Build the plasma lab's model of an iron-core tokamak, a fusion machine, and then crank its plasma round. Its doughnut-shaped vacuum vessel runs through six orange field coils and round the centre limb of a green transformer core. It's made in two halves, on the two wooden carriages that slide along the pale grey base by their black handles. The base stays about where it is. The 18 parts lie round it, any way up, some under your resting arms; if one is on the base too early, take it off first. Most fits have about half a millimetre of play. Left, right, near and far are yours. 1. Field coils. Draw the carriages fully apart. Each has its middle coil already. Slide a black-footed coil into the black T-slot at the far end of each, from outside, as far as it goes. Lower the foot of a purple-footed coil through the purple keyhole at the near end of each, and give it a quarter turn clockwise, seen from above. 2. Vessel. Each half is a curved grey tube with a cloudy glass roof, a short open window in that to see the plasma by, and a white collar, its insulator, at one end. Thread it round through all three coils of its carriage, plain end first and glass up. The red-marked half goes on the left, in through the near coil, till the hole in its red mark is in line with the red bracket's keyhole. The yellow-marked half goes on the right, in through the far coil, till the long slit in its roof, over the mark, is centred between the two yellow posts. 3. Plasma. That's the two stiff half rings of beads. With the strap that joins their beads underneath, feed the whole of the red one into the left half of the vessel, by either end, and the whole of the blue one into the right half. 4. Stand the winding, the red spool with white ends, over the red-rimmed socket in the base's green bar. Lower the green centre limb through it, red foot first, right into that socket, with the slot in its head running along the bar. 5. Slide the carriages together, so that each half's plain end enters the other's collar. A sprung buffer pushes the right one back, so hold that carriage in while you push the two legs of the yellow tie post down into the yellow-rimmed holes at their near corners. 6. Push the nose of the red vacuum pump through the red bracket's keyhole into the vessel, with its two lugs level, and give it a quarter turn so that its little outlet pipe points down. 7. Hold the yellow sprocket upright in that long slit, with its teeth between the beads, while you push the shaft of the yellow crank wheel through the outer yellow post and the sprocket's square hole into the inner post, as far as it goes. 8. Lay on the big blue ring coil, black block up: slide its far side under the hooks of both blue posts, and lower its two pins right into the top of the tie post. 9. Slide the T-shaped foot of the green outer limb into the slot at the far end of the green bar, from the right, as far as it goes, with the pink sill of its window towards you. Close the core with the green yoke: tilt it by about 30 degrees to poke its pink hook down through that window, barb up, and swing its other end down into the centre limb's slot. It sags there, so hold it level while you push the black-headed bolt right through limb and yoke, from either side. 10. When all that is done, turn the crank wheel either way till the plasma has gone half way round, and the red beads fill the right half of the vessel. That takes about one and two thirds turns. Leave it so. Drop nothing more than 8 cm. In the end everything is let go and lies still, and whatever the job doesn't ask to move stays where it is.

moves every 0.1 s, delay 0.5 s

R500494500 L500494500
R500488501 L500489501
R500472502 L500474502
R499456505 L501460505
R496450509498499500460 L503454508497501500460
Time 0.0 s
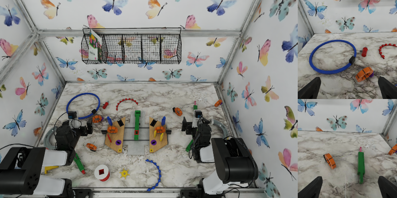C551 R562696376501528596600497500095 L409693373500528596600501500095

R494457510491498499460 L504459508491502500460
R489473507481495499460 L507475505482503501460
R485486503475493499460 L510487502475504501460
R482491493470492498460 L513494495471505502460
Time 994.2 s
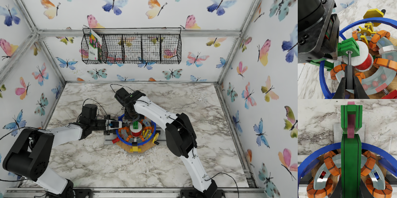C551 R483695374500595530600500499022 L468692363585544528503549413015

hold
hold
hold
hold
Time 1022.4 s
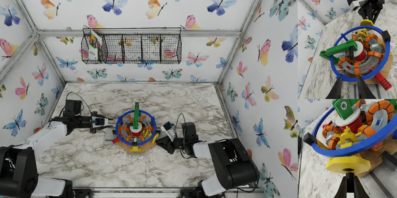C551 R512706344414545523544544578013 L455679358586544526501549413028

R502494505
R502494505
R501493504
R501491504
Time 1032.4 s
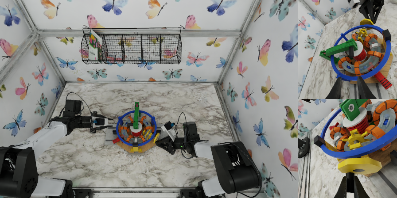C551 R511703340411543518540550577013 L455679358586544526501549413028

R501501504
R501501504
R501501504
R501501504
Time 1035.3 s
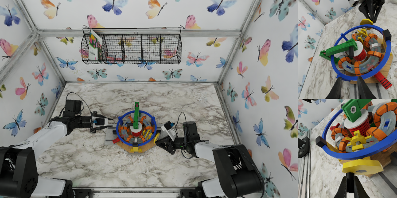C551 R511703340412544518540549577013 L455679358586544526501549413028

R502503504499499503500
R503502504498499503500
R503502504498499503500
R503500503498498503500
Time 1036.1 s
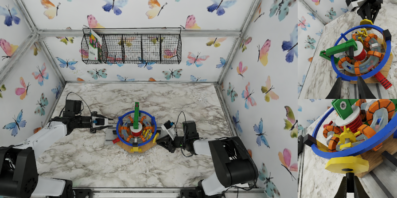C551 R513706344413546520542547578013 L455679358586544526501549413028

R501496500495498504500
R501495500495498504500
R501494500495498504500
R501493499496499504500
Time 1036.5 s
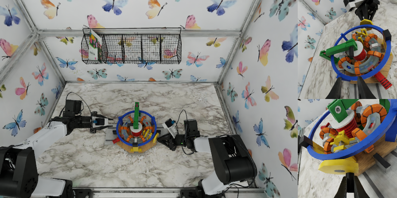C551 R514706347413545521543545579013 L455679358586544526501549413028

R501492499496499504500
R501490499497499504500
R500488499497499504500
R500487498498499504500
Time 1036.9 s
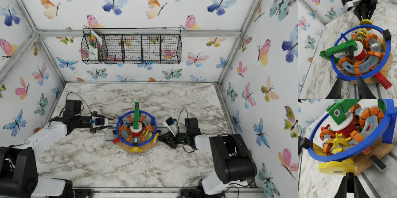C551 R515705348413545520542546578013 L455679358586544526501549413028

R500485497498499504500
R498485495498499504500
R498486494498499504500
R497488492497499504500
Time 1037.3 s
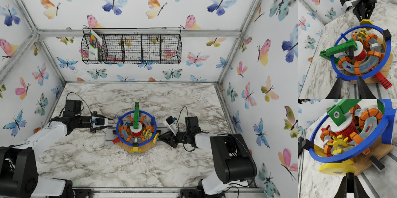C551 R515704349413546519542547578013 L455679358586544526501549413028

R496488491496499504500
R495489489496499504500
R494490489496499504500
R494491488496499504500
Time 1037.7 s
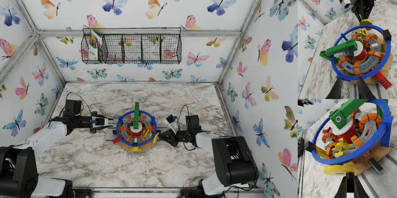C551 R515701349413546520542546578013 L455679358586544526501549413028

R494493486496499504500
R495494487496499505500
R495496488495499505500
R496497490495499505500
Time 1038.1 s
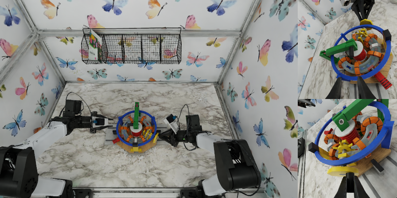C551 R515699348413546520542545579013 L455679358586544526501549413028

R496498490495499505500
R496498490496498505500
R496498490496498505500
R497498491496498505500
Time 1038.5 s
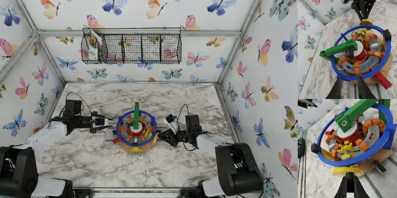C551 R514697347414546521543544579013 L455679358586544526501549413028

R497498491496498504500
R497499492497498503500
R498500494498498502500
R499500496
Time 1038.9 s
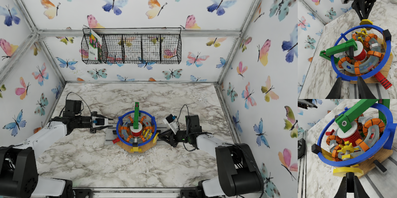C551 R514697347414546521543545578013 L455679358586544526501549413028

R499500497
R499500497
R499500498
R499500498
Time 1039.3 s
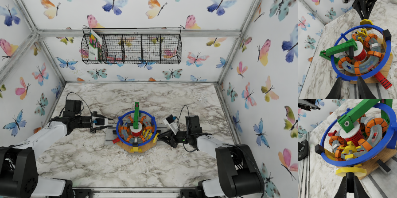C551 R514697346412544520541548577013 L455679358586544526501549413028

R499500498
R499500498
R499500498
R500501498
hold
hold
R500500500
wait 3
R500501500
hold
R499501500
R498501500
R498501499
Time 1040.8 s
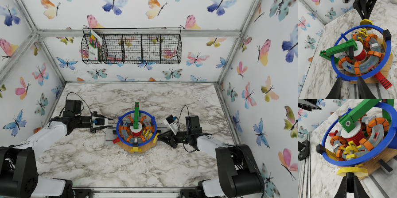C551 R514697345412543519541549577013 L455679358586544526501549413028

R498501499
R497501499
R497501499
R497501499
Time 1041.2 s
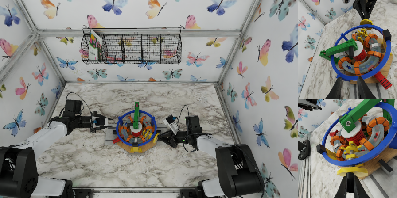C551 R514697345412543519540549577013 L455679358586544526501549413028

R497501499
R497501499
R497501499
R497501499
R498501500
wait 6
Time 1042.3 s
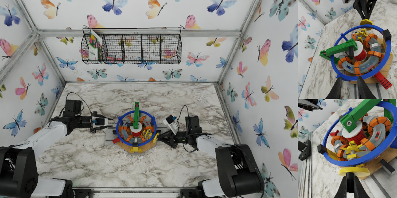C551 R513697345412543518540550577013 L455679358586544526501549413028

R499501500500500500521
R500500500500500500521
R502502502500502499514
R506504506500504497500
R507505507500505497500
R507505507500505497500
R507505506500505497500
R506505505500504497500
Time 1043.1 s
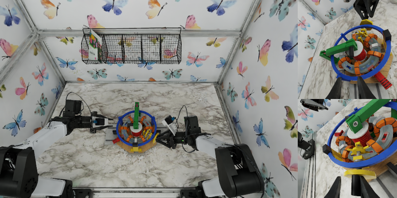C551 R511695343410540514535551578033 L455679358586544526501549413028

R505505505499504497500
R504504504499503497500
R503503503499502498500
R502502501
R501501500
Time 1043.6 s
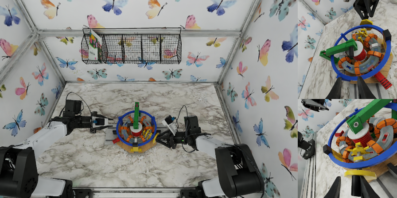C551 R511695343410540515535551579033 L455679358586544526501549413028

hold
hold
R501499499
R503498499
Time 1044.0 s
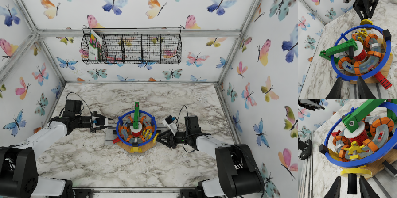C551 R512696345411542517539549578033 L455679358586544526501549413028

R508495499
R512491498
R519483497503498501500
R522475495504497501500
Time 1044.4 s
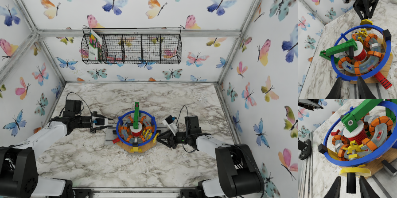C551 R513697344411543517539550577033 L455679358586544526501549413028

R525464492505496502500
R525459487503495502500
R522457484502494503500
R519456481501493504500
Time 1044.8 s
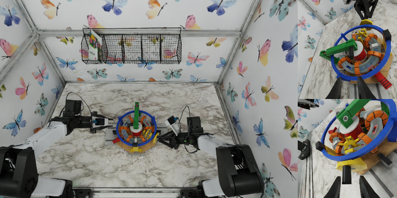C551 R517698344413545518543552574033 L455679358586544526501549413028

R512464480499493504500
R507470481499494504500
R500480483499495505500
R497487487499496505500
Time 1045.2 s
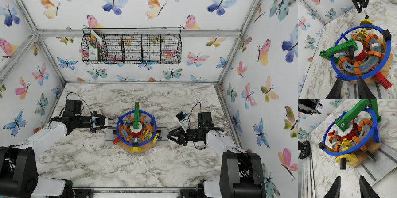C551 R528688346414546523546548575033 L455679358586544526501549413028

R495489491500497505500
R495489495502497504500
R496489497502498504500
R496489498503498504500
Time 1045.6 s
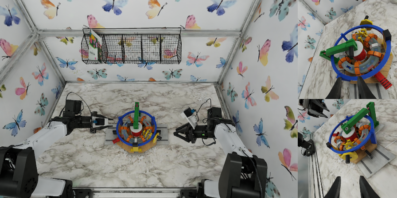C551 R533680344414546520544548576033 L455679358586544526501549413028

R497490499503498504500
R497492500502499503500
R498495500
R499498500
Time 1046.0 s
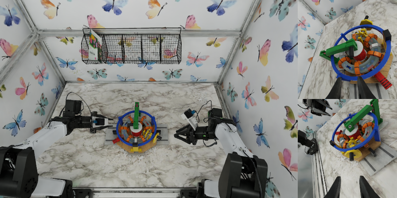C551 R533680342413546518542550576033 L455679358586544526501549413028

hold
hold
hold
hold
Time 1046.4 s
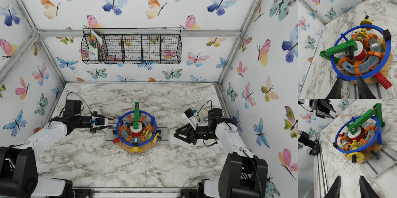C551 R532677341411542517539550577033 L455679358586544526501549413028

hold
hold
hold
hold
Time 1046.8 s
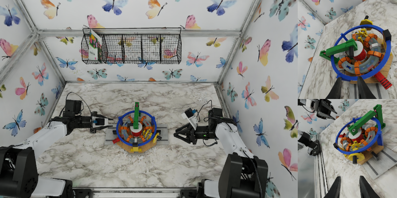C551 R532677341411542518539550578033 L455679358586544526501549413028

hold
hold
hold
hold
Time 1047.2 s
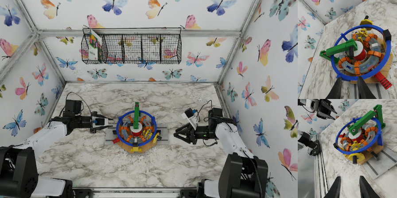C551 R532677341411542518539550578033 L455679358586544526501549413028

hold
hold
hold
hold
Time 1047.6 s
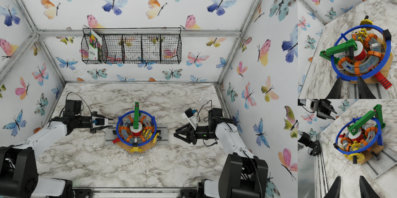C551 R532677341411542518539550577033 L455679358586544526501549413028

done
